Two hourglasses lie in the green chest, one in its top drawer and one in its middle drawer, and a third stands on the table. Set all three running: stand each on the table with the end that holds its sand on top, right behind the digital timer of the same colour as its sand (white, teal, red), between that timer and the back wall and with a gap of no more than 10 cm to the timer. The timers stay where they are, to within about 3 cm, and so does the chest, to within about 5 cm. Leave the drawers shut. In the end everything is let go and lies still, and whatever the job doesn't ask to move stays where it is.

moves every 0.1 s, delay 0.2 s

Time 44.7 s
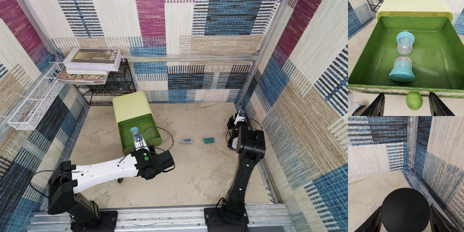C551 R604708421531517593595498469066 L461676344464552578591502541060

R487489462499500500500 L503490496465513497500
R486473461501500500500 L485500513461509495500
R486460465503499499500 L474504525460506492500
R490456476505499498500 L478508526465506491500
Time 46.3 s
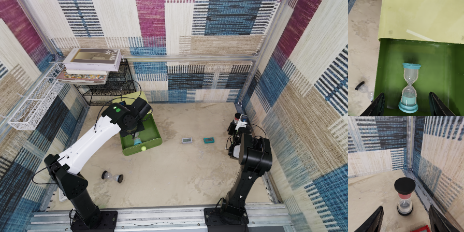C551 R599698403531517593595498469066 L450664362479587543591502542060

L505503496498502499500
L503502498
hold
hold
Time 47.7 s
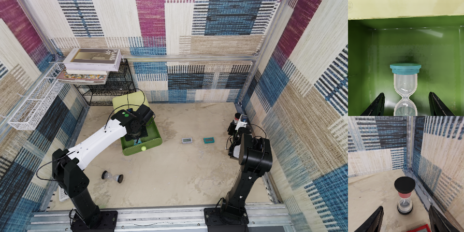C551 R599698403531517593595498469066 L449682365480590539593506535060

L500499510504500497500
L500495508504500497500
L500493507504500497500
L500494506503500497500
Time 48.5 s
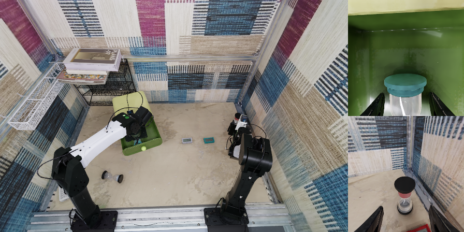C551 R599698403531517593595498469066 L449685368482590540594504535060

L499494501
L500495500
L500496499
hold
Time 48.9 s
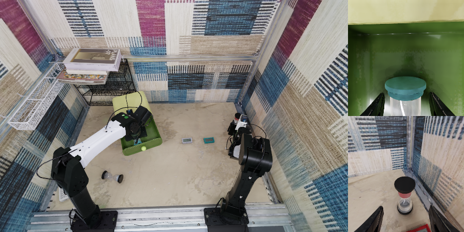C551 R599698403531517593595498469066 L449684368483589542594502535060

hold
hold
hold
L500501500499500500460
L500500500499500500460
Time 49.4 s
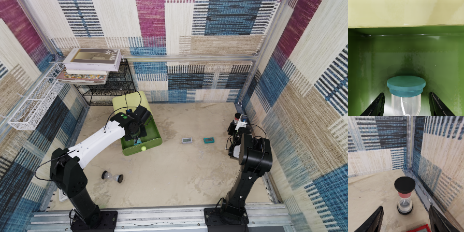C551 R599698403531517593595498469066 L449683368483589542594501535051

L500500500499500500460
L500500500500500500467
L500500500500500501467
L500500500500500501467
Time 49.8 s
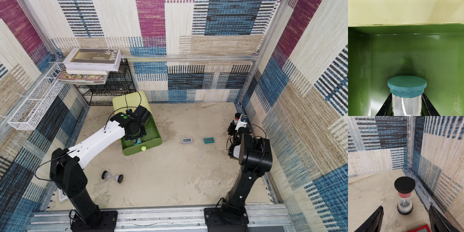C551 R599698403531517593595498469066 L449683368483589542594501535034

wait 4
L494495493495500503490
L488491485491501506490
L490471492493502505490
L494457500495502503490
L507449507500507500490
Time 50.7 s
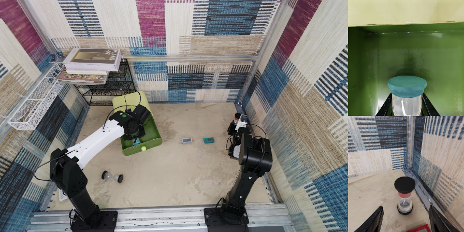C551 R599698403531517593595498469066 L448676366481590539594505534034

L518451505502511498490
L536470484499521500490
L552485466497529501490
L566497452495536502490
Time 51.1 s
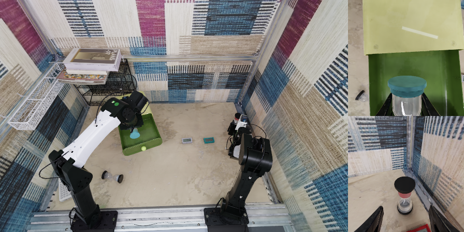C551 R599698403531517593595498469066 L451659370487588546596500528034

L570494449497538501490
L571491453500538498490
L574487457502538495490
L580494467504536493490
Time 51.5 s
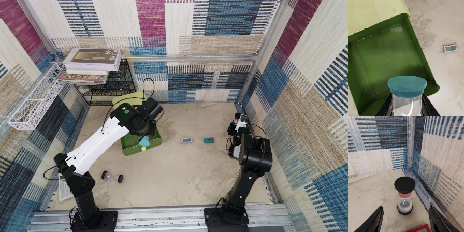C551 R599698403531517593595498469066 L476659352504590544599504484034

L586502476505534491490
L584526489504529493490
L581544499503524495490
L571558510502519496490
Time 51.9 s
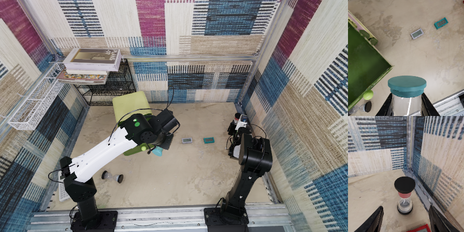C551 R599698403531517593595498469066 L499661343522588542588501452034

L563565515501515497490
L559568519501513497490
L557568520501512496490
L557568521501511495490
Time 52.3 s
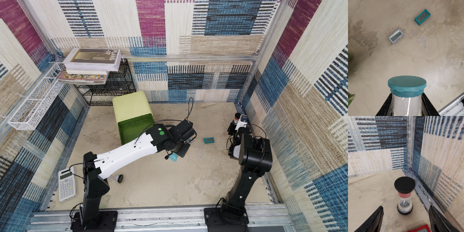C551 R599698403531517593595498469066 L514682347525589538580502440034

L556567523502509494490
L548566520501507494490
L541561517502506494490
L528548510501504494490
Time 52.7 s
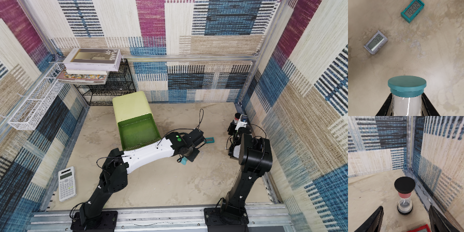C551 R599698403531517593595498469066 L526707351526590534575503434034

L518539506501503495490
L511529503500502496490
L506527501499502498490
L505521501
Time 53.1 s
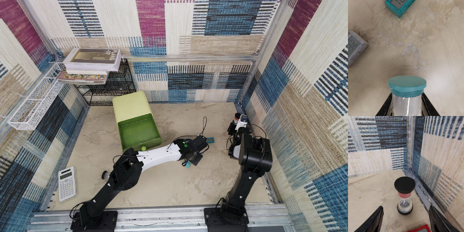C551 R599698403531517593595498469066 L529718352528590534574503433034

L504517500
L504514501
L504513501
L503513500
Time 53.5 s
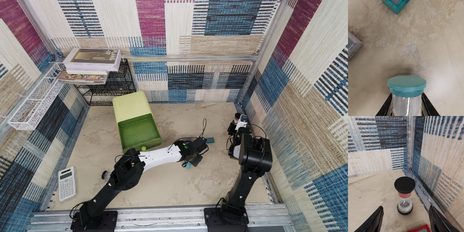C551 R599698403531517593595498469066 L530719352528590534574502432034

L503513500
L502512500
L502508500
L501503500
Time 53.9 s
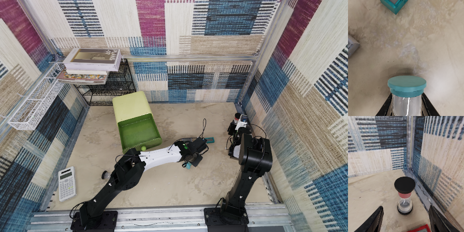C551 R599698403531517593595498469066 L530722352529590533573501432034

hold
hold
hold
hold
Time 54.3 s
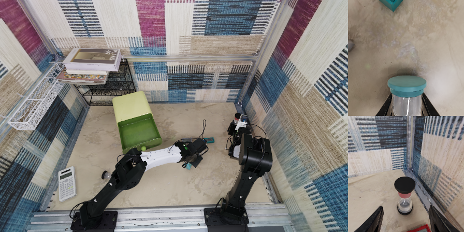C551 R599698403531517593595498469066 L531723353530590533573501432034

R498501501499499499500 L499499500500500500527
R495502502499497497500 L499499500500500500527
R486507498494490492500 L498500499500499501524
R478512495490484487500 L497500499
R465520482483475480500 L494493496499499502500
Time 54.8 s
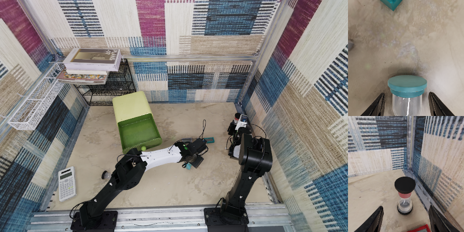C551 R598698403528518594596494472066 L530723352529590532573501432060

R457527471477469475500 L490487493
R450531460473463471500 L488469496502495500500
R448532454472460470500 L487451499506490497500
R448531451472460469500 L474427501512480494500
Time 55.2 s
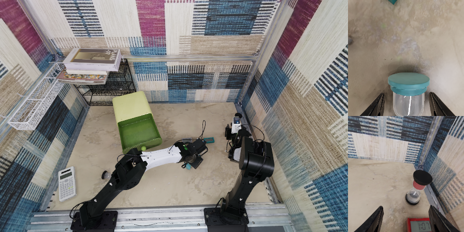C551 R587701396510527596596472498066 L528725351526591531573502432060

R448531449471460470500 L460412501518470491500
R450531448470460470500 L436420492522462493500
R450533446469460470500 L421433486524456494500
R451532446469460470500 L410448483525452495500
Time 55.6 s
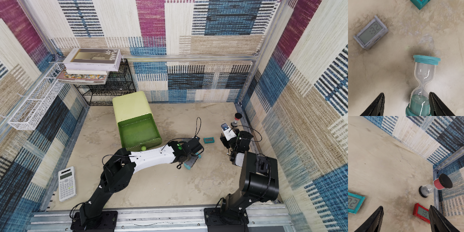C551 R572702382488548587571444542066 L513705348518585549588508454060

R454526447469461469500 L406454484526450496500
R457521448470461468500 L407453485527451495500
R460518446470462466500 L409450484528453495500
R462517445469463465500 L425452489526462495500
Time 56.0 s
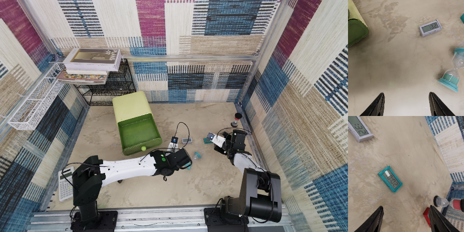C551 R557704371477571567528439574066 L487694341493572569599511498060

R465517443468463464500 L439455494524470495500
R467514443469464463500 L456465509519480497500
R470514443469464463500 L467472520514488499500
R469516446470465463500 L473478536510495500500
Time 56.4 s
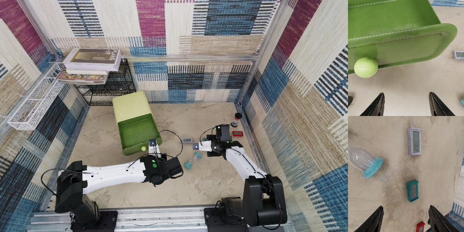C551 R542703361480586547483450585066 L474685340478561576597503525060

R470514450472466464500 L474481548508498500500
R474512458476471469500 L473482558506500501500
R479510465480476473500 L474482562505502501500
R491509472484483479500 L472485563504501501500
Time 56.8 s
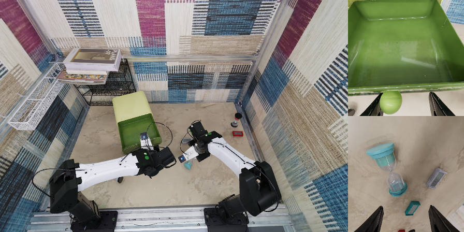C551 R525704351494597525440476576066 L464683353472557577594501533060

R498508477487488483500 L471487561504501502500
R507507481489494487500 L477488552503501501500
R510507484490496489500 L482491546503501502500
R511507485491498491500 L490493536
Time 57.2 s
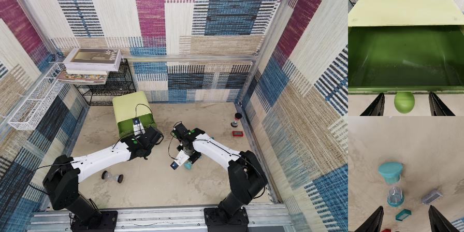C551 R519705347503598519427489568066 L451682373469556577593502537060

R511507486491498491500 L495491531
R510506487492498492500 L497488525503501499500
R510506487492498492500 L497487522503500499500
R509505487493498493500 L500488516503500499500
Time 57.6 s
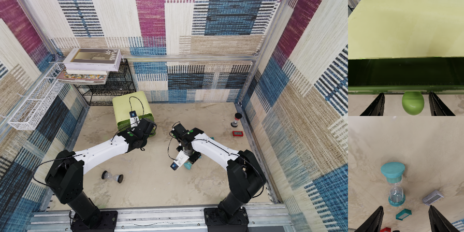C551 R520705347505598517427492568066 L447684381468557576593504536060

R508503489494499495500 L502488510504500499500
R506501492496500497500 L503488507504500499500
R504501496 L503488506504500498500
R502501498 L503489505503499498500
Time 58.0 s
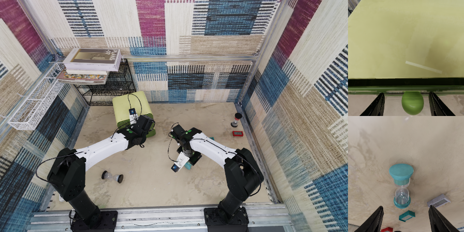C551 R521706344510599512426499567066 L447684383468556576593504536060

L503489505503499498500
L502490504503499499500
L501494502
L500498501
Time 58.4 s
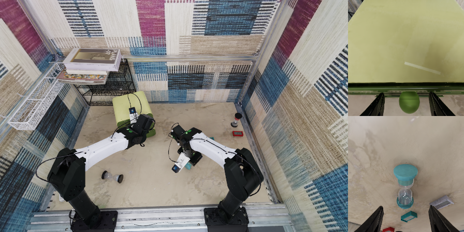C551 R522706343510599511426500567066 L447681385469555577593502536061

L499498500
hold
hold
hold
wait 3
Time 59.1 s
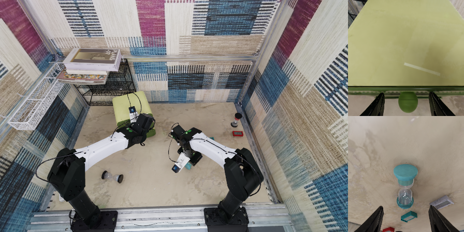C551 R522706343510599511426500567066 L447681385468555577593502537061

hold
R495505507503500502500 L505501492498503501510
R490510514506500504500 L510502484496506503510
R494525512505500504500 L516507465490520508505
R500539507502500502500 L521512448484533513500
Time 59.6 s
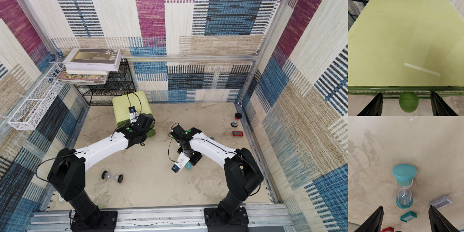C551 R520708346508599514426497567066 L449681383469555578594504534070

R506544500499500499500 L506519437478545517500
R507541499499500499500 L493523437474552520500
R505529500500500500500 L482530438472557522500
R504519500500500500500 L479534438471559523500
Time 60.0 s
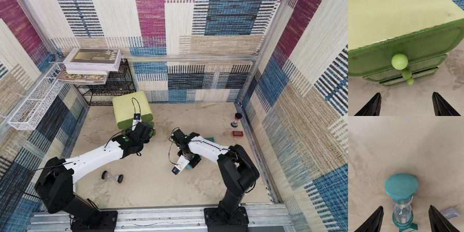C551 R522720344510599511426500568066 L450684368486564576598519502070

R501510502 L480536437471561523500
R501505501 L482536435470562522500
R501504499 L482534435471562522500
R502503498 L481533435471561521500
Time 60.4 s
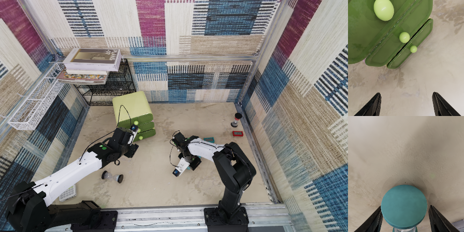C551 R523724345510599512427500568066 L439690354504580560580534450070

R502503498 L480532435470560520500
R503503497 L478530435470558519500
R503503497 L480527439471554517500
R502502498 L482524444472551515500
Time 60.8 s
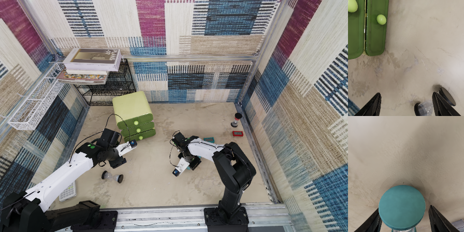C551 R523724345510599512427499568066 L429697340506594534536530412070

L488520452475543511500
L491515458478535507500
L495510467483525504500
L497507473486517502500
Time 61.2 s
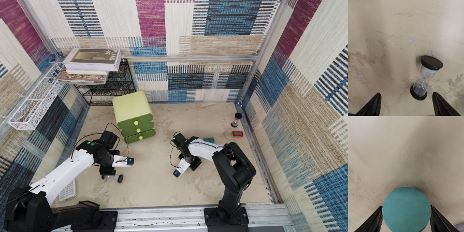C551 R523725344510599511426500568066 L423703330500599511492511401070

L499505478489510500500
L500503481491506499500
L501502483493504498500
L502502484493503498500
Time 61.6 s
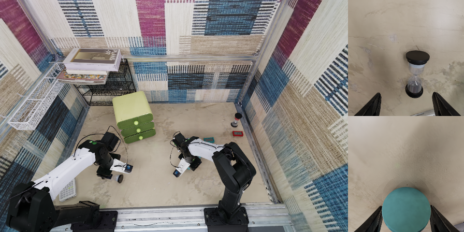C551 R523725344510599511426500568066 L422704327497600505480505402070

L502502484493502498500
L502502484493502497500
L503502485494501497500
L503502489495501497500
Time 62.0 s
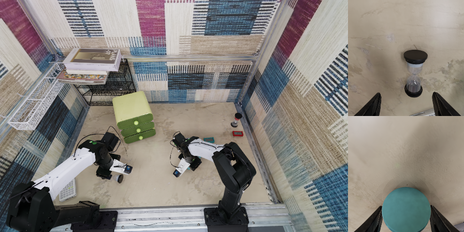C551 R523725344510599511426500568066 L422704325497600503478502402070

L502502492497500498500
L501502494
L500501497
hold
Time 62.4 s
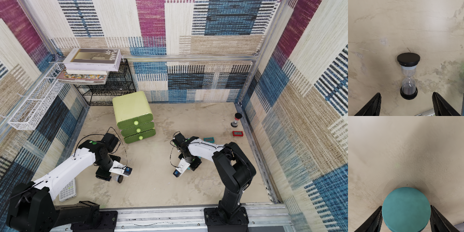C551 R523725344510599511426500568066 L422705323499600499477499403070

hold
hold
hold
hold
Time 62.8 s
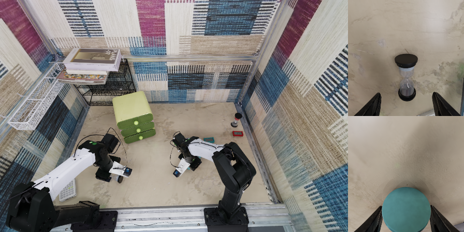C551 R523725344510599511426500568066 L422705323499600499477499403070

hold
R500500500500500500460 L503506509504499499500
R500500500500500500460 L505511518508499498500
R500500500500500500460 L505526516507499498500
R500500501500500500466 L504537512505499499500
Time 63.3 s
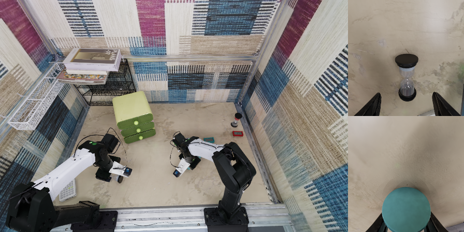C551 R523725344510599511426500568035 L423707324500600502477502403070

R500500501500500500467 L501542504501498500500
R500500500500500500467 L501540501499498500500
R499500500 L501529502500498500500
R499500500 L501520503500498500500
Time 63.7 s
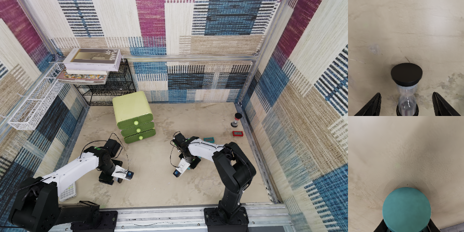C551 R524725344510599511426500568035 L422719321499600499478498403070

L502511505
L502506506
L501504505
L501504503
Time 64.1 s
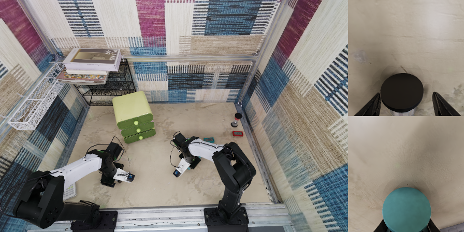C551 R524725344510599511426500568035 L422722322499600499478499402070

L500503502
L501503501
L500503501
L500502501
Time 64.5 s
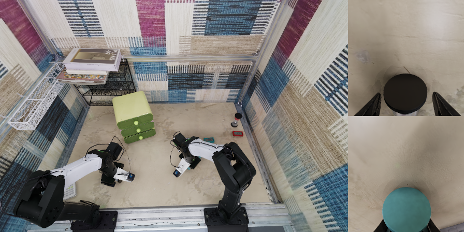C551 R524725344510599511426500568035 L422723322499600499479499402070

hold
hold
hold
hold
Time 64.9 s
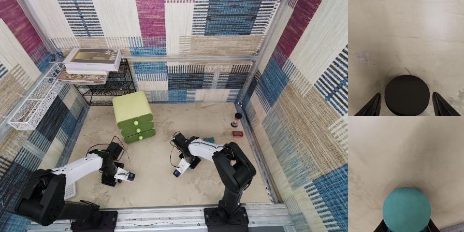C551 R524725344510599511426500568035 L423723323499600499479499402070

L500500499500500500460
L500500499500500500460
L500500500500501500460
L500500500500501500466
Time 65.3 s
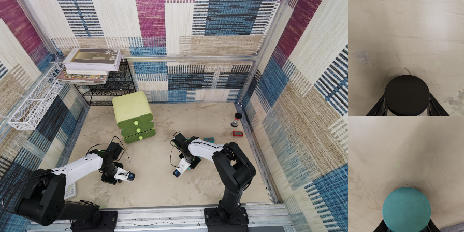C551 R524725344510599511426500568035 L422723322499600499480499402035

L500499500500501500467
L500499500500501500467
hold
hold
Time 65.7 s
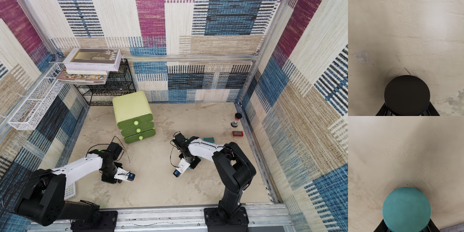C551 R523725344511599511426500568035 L422723322499600499479499402035

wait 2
L501491492497499500490
L501483483493497499490
L517464505500493491490
L534446533510488483490
L555447558516483475490
L566456564517481470490
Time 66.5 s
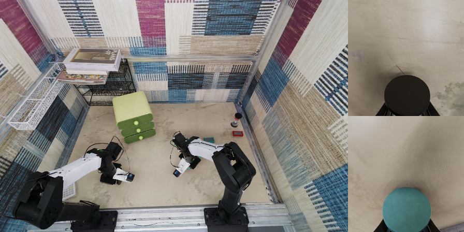C551 R523725344511599511426500568035 L425716323504600498484499401035

L573468563515480466490
L576473567514479464490
L578469572516479462490
L581462578519478460490
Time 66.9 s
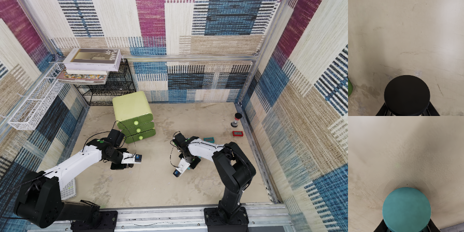C551 R523725344511599511426500568035 L443707340529594515504515401035

L581457578520479459490
L581453578521479458490
L579451576521479458490
L577448575521478457490
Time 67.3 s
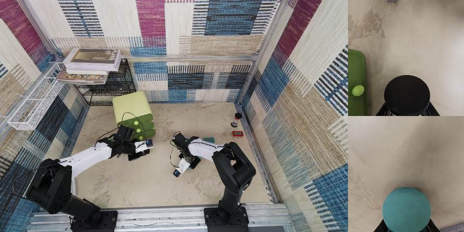C551 R523725344511599511426500568035 L467705360553576537532522408035

L575447574521478457490
L572447574521477457490
L569448573521476458490
L566448570520476459490
